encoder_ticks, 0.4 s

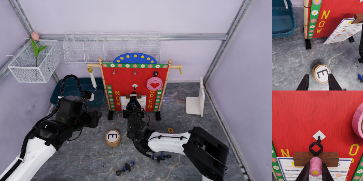R joints 55 109 60 51 55 -4, 393 5 239, 100 -2 3, -2 -100 2, 18. L joints -21 63 61 -39 3 -13, 306 179 248, 67 -31 -67, -25 -95 19, 32. Camera -57 18 817, 66 -4 -75, -3 -100 2
2679,3289,2734,2633,2677,2006,18,1811,2770,2738,1601,2080,1902,32

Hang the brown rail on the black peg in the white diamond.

2678,3311,2750,2639,2698,2014,5,1811,2773,2738,1601,2080,1902,32
